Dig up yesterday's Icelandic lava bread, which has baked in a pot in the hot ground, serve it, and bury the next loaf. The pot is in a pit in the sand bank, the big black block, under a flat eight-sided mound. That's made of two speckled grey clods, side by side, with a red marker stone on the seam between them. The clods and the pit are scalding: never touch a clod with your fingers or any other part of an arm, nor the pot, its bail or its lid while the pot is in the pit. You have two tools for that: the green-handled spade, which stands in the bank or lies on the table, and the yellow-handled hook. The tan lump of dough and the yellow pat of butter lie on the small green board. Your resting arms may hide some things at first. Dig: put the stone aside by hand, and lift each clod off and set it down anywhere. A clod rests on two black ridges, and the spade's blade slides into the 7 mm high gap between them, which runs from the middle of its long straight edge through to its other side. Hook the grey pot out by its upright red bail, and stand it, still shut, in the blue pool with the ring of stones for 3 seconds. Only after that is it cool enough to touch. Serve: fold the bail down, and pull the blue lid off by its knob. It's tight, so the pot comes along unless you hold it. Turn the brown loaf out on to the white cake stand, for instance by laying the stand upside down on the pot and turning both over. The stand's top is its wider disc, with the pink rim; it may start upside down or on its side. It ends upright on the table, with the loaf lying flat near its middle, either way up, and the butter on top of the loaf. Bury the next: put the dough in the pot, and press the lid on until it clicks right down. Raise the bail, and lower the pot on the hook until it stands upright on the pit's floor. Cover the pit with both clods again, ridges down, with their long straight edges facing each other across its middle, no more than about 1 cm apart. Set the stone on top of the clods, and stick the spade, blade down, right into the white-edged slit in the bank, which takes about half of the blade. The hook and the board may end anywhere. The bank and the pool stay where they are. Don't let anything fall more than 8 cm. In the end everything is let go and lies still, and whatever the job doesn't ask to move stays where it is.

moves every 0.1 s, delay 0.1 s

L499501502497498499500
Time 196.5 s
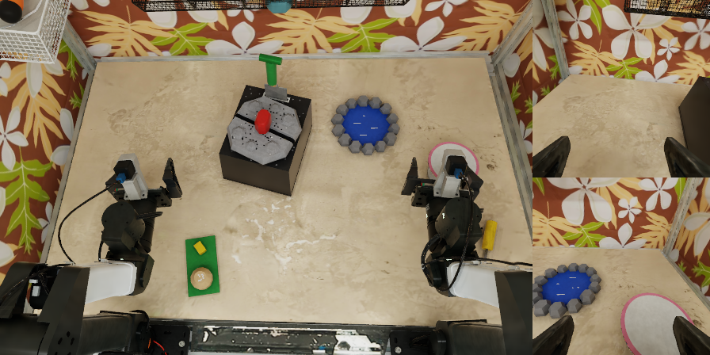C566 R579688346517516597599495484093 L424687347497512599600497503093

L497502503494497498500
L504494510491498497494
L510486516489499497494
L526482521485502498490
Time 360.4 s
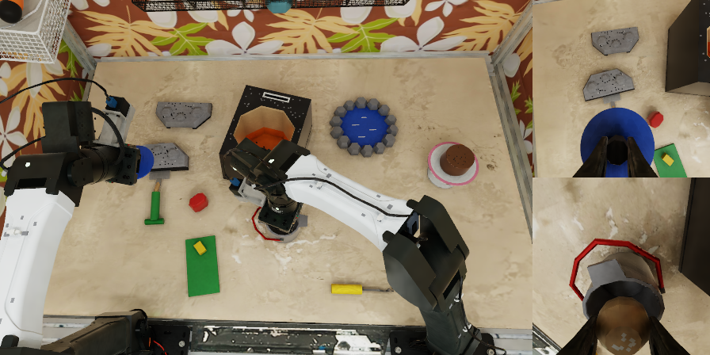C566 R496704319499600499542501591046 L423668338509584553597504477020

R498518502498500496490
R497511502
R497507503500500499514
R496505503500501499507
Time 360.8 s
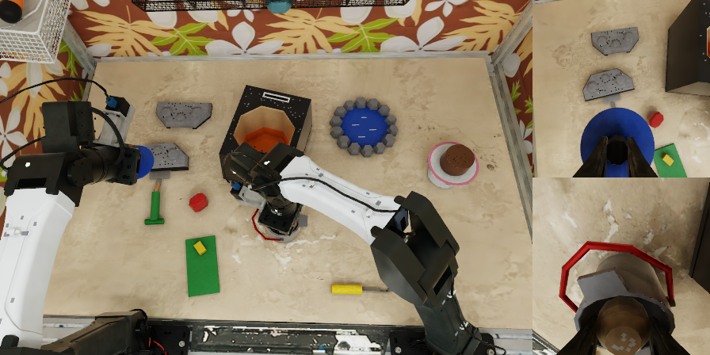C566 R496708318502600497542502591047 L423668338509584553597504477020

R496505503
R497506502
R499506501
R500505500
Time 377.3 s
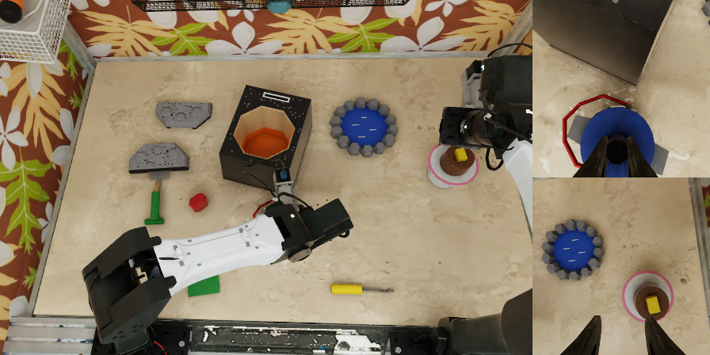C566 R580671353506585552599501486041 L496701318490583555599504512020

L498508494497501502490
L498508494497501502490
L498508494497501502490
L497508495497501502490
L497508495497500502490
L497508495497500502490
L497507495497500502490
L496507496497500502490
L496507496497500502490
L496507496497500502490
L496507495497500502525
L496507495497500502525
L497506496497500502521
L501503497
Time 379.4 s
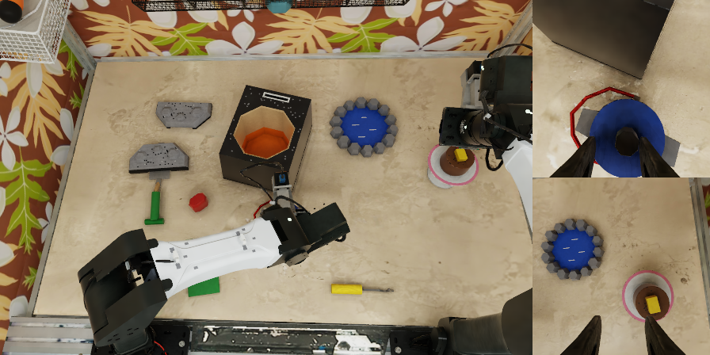C566 R580672352506585552599501486041 L494702314490585552599507507044

L537456473503524479500
L551461470505532474500
L561464469506538470500
L567468471507541468500
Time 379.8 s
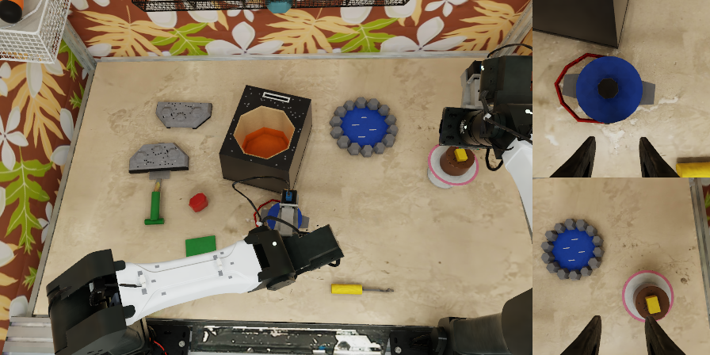C566 R580672352506585552599501486041 L500700299514588545597496478044

L570466474509541467500
L571463477512541465500
L571459479514541464500
L568455481518540462500
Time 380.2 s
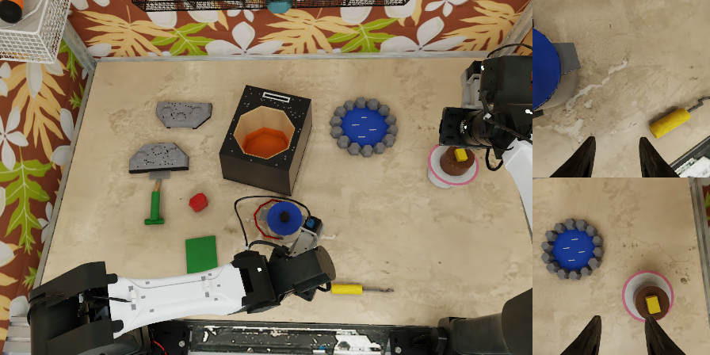C566 R580672352506585552599501486041 L510706287544585531579480442044

L568449483520540460500
L563447485523539459500
L560447487526538459500
L551449491529535459500
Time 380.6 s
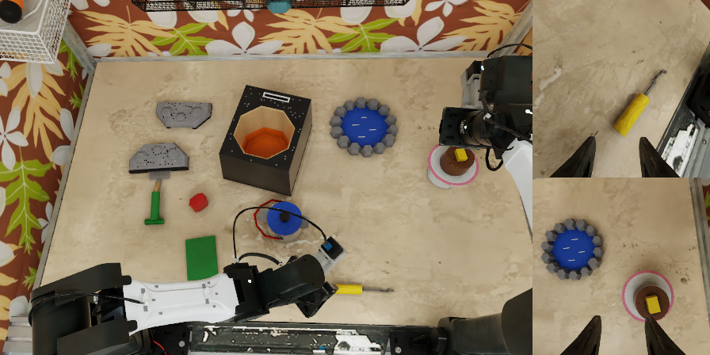C566 R580672352506585552599501486041 L519708280570570515546472416044

L545448492531534458500
L538444497534532456500
L533440501537530454500
L527444504534523458500
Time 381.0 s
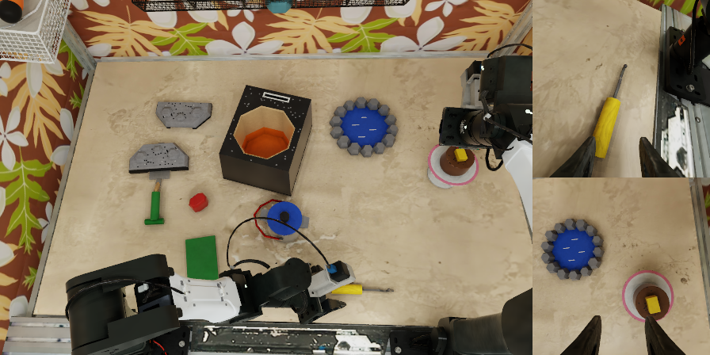C566 R580672352506585552599501486041 L523712276584554501514480403044

L520451507529516464500
L515462510520508474500
L511474512513503482500
L512472512509501485500
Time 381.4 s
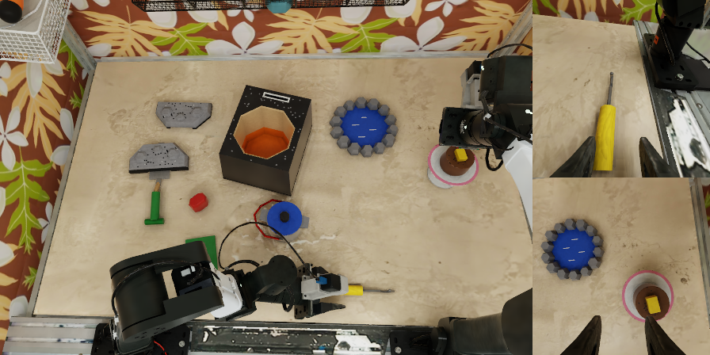C566 R580672352506585552599501486041 L524715276592538495496496400044

L512469510507500486500
L514463510507500485500
L516459511508499484500
L516459511508499485500
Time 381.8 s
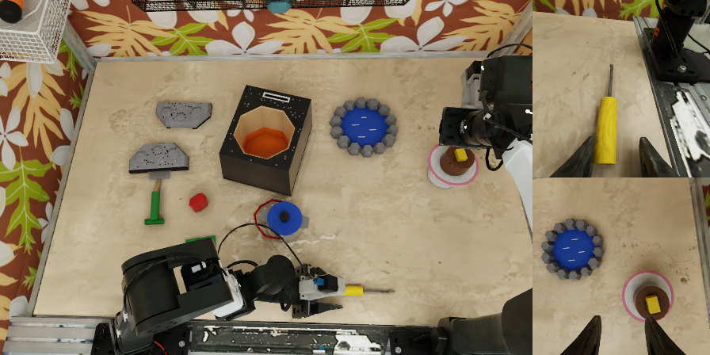C566 R580672352506585552599501486041 L523717276592539494495495400044

L515461511508499485500
L514463510507499486500
L513466509506499488500
L510472507505499490500
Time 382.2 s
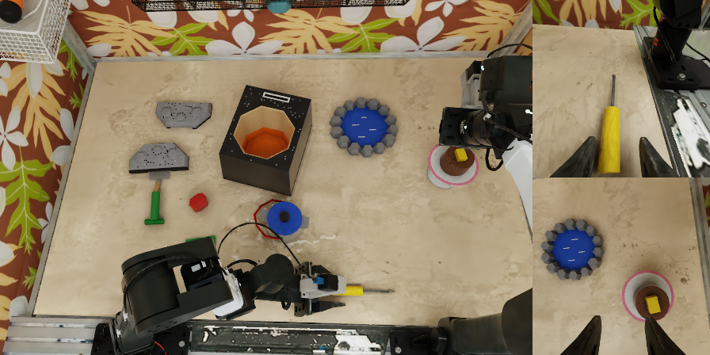C566 R580672352506585552599501486041 L526712278594533495495499400044

L507480504503499494500
L502491502501499497500
hold
L499503501
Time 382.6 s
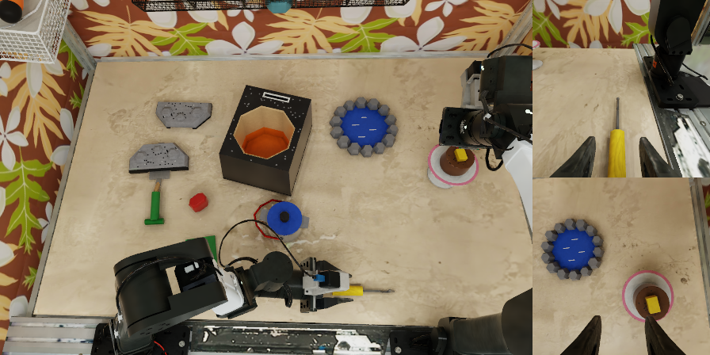C566 R580672352506585552599501486041 L528707279596526496495503400044

L499504500
L499504500
L499504500
L499504500
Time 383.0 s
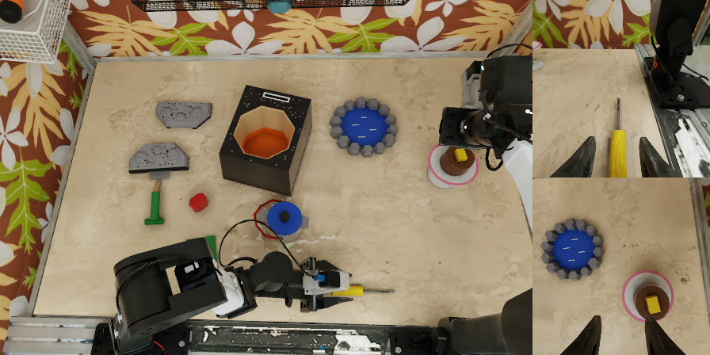C566 R580672352506585552599501486041 L528707279596526497496503400044

L499504499
L499504499
L499504499
L499504499
L498512499500501503500
L498520499501501505500
L497526499501501507500
L498528499501501507500
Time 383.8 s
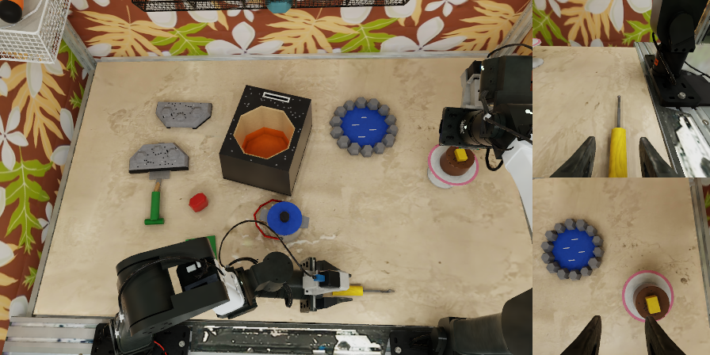C566 R580672352506585552599501486041 L528709279596528497496503400044

L499525500500501506500
L500523500499501505500
L501517501499501504500
L501511501
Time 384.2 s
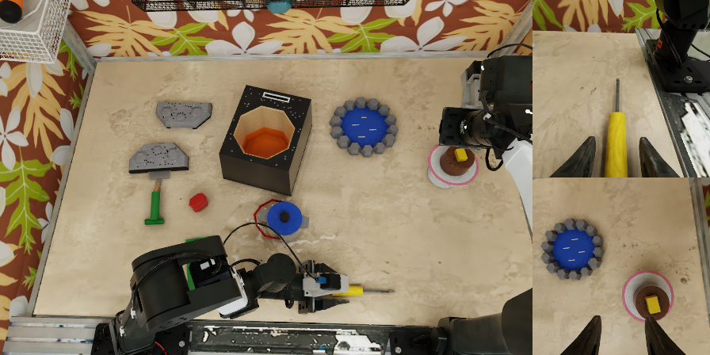C566 R580672352506585552599501486041 L527716279594534496496501400044

L500506501
L500505500
L499506500
L499506499
L499505499
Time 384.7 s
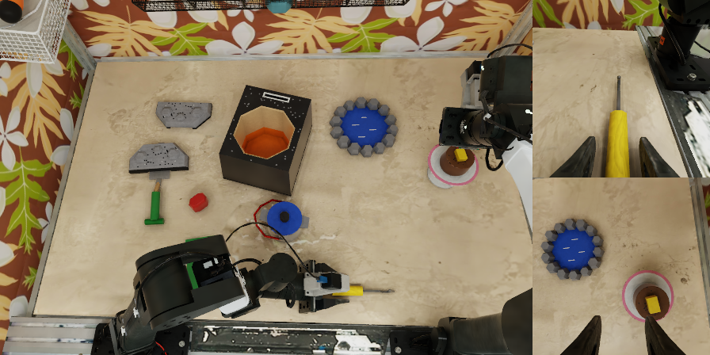C566 R580672352506585552599501486041 L527717279594534496496501400044

L500503499
hold
hold
hold
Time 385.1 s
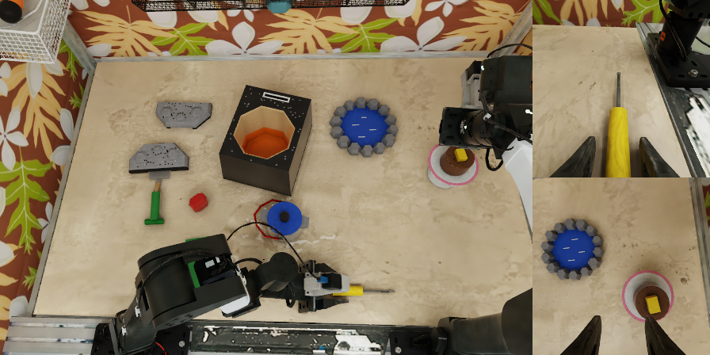C566 R580672352506585552599501486041 L527718279594535496495501400044

hold
L500500499500500500460
L500500500500500500460
L500500500500500500477
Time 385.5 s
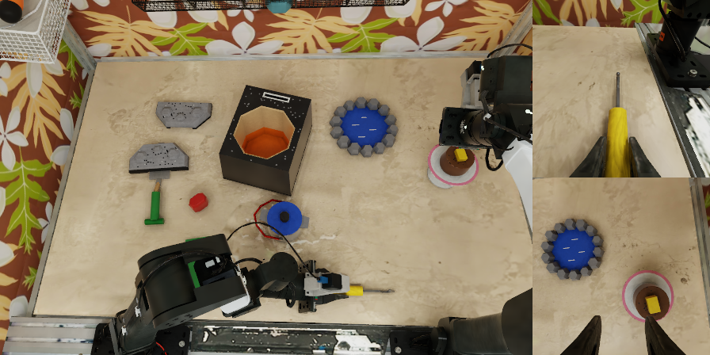C566 R580672352506585552599501486041 L527718279594535495495501400021

L500500500500500500482
L500500500500500500482
L500500500500500500482
L497496499500500503490
L495492498499500505490
L496481500500499506490
L497470503502499505490
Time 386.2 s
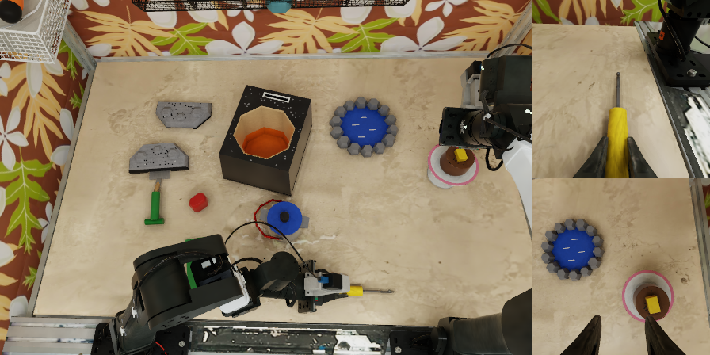C566 R580672352506585552599501486041 L526716279592538495494500400019

L492464511504498508490
L486464518505497512490
L476466526507495516490
L468469529508495519490
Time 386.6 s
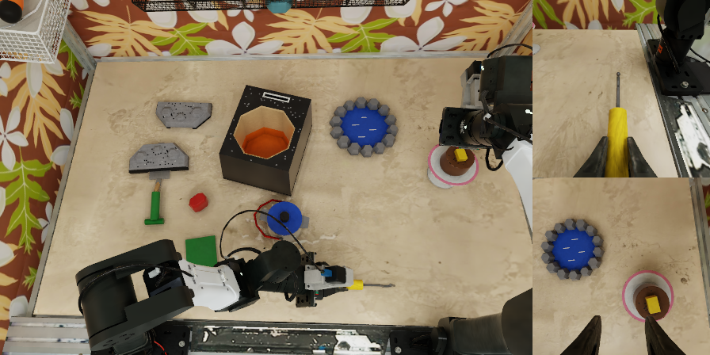C566 R580672352506585552599501486041 L525705282590543497495504400019

L458475528508496523490
L452479526507496524490
L443482523506497526490
L438483519506498527490
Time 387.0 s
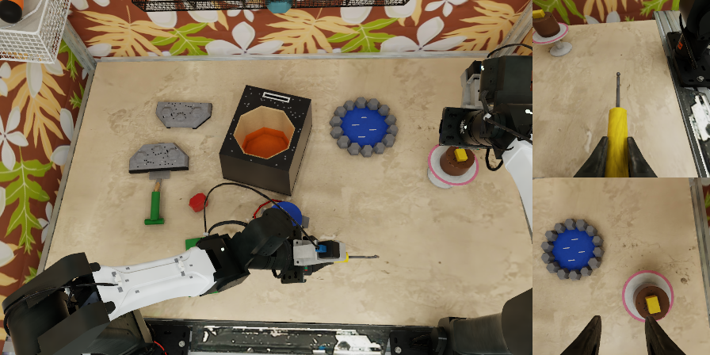C566 R580672352506585552599501486041 L515693294583556507499513401019

L431483515504499528490
L427482511503501529490
L422481505501502529490
L419481500499504530490
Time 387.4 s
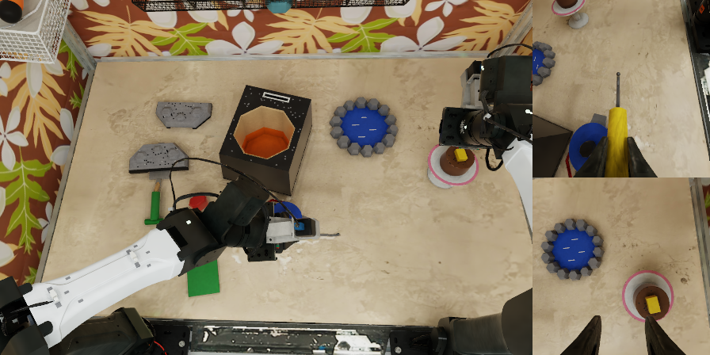C566 R580672352506585552599501486041 L494684304565575514499519402019

L415482493495506531490
L413481488491509531490
L422484489489509527490
L433488491488509524490
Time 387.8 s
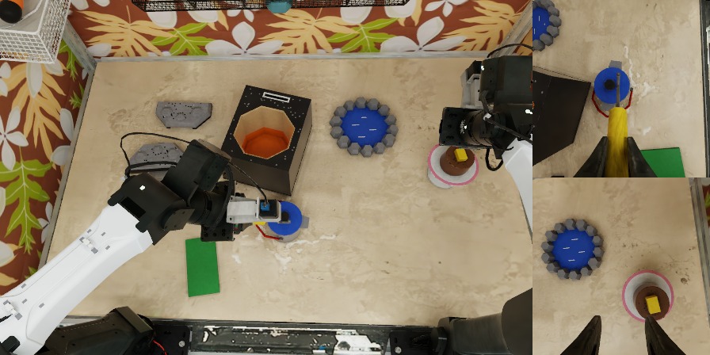C566 R580672352506585552599501486041 L474676309547587512494517402019

L448499502489510519490
L458504513491510515490
L468516518493506510490
L475525518493503508490
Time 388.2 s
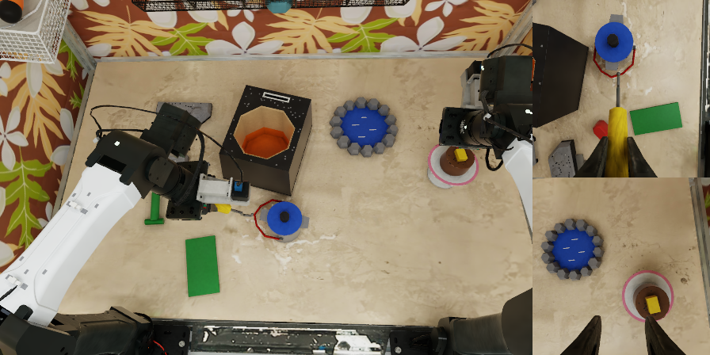C566 R580672352506585552599501486041 L458675318532595503487508401019

L487531510496500505490
L497533507499498502490
L504531494498500501490
L508528485495501502490
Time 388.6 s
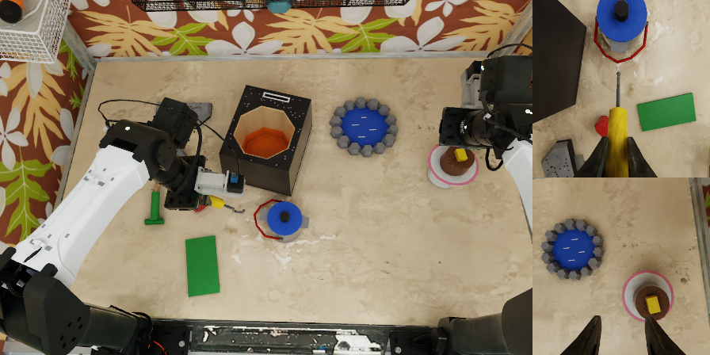C566 R580672352506585552599501486041 L455684321529596499487503401019

L507517487496501502490
L505509489497500501490
L501503493
L499502493
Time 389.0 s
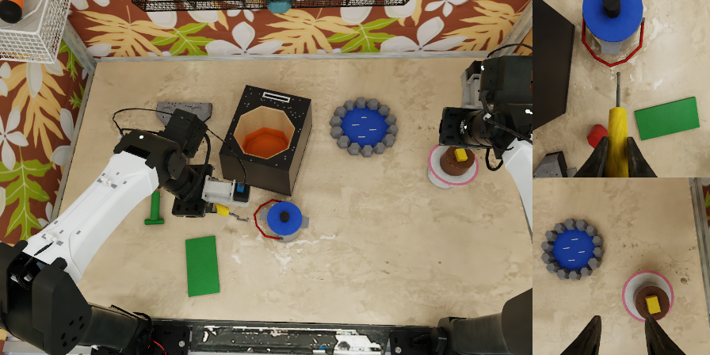C566 R580672352506585552599501486041 L457689319528596497485502401019

L499501492497499501490
L499501491497499501490
L498501492497499501490
L498501492497499501490
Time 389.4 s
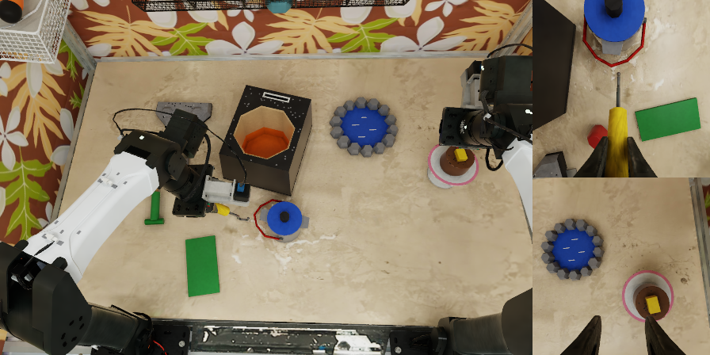C566 R580672352506585552599501486041 L456690319528596497486501401019

L498499494
L499498496
L500498497
L500498499
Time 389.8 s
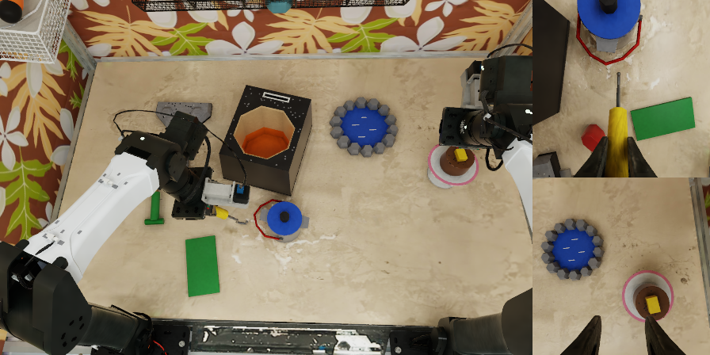C566 R580672352506585552599501486041 L456690317527596495487499401019

L500498500
L500498500
L500498501
L501498501
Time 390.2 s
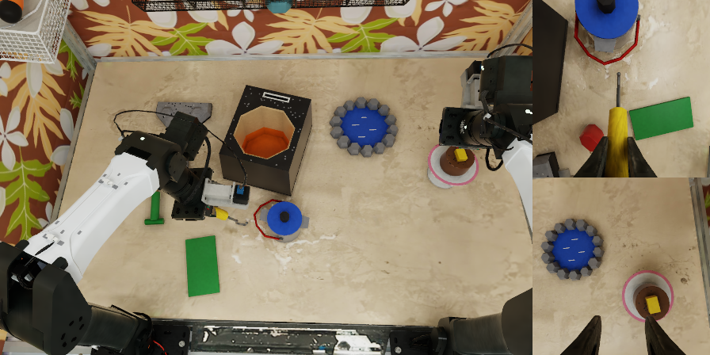C566 R580672352506585552599501486041 L456690317527596495487498401019

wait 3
L503505501498501501490
L505511502496502502490
L507517503494502503490
L507522505492502503490
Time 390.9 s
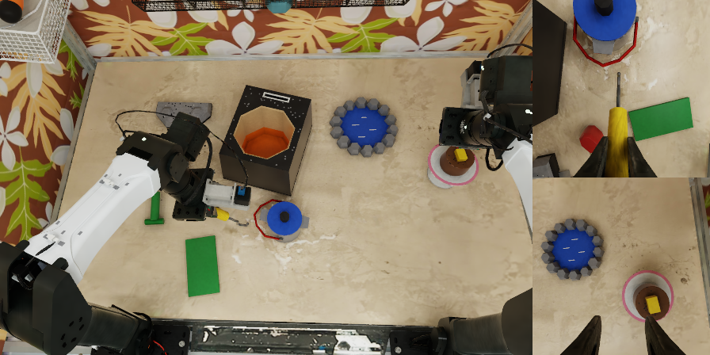C566 R580672352506585552599501486041 L457692316526596492485496401019

L505516505494501503490
L503509505497501501490
L509502505500503500490
L515501505501505500490
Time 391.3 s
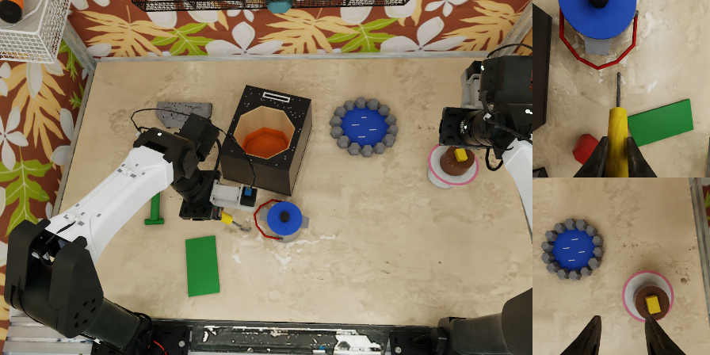C566 R580672352506585552599501486041 L458695317524596488484491402019

L520501505501506500490
L521503504500507500490
L514504504500504500490
L507504504
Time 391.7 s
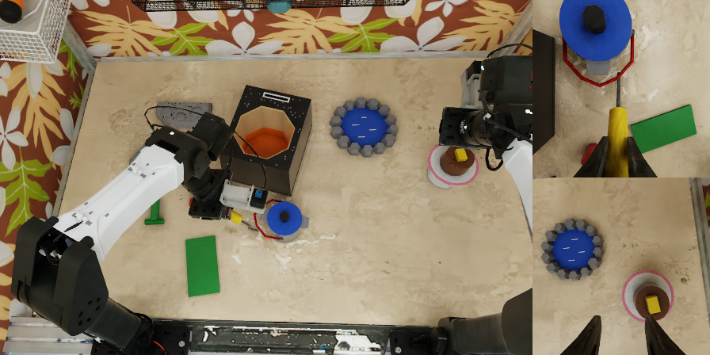C566 R580672352506585552599501486041 L464694317524596487477493403019

L502499503501500500490
L501493503503500499490
L501487501505500498490
L501481500507501497490
L502476498509501496490
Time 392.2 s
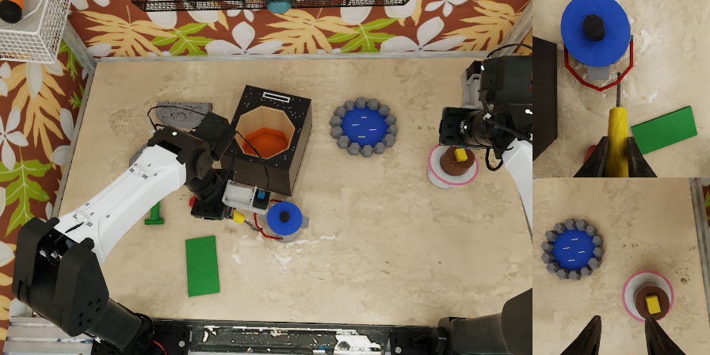C566 R580672352506585552599501486041 L465692317525596489476495403019

L503475497509502495490
L506477496508503496490
L508479495508504496490
L512481498507505496490
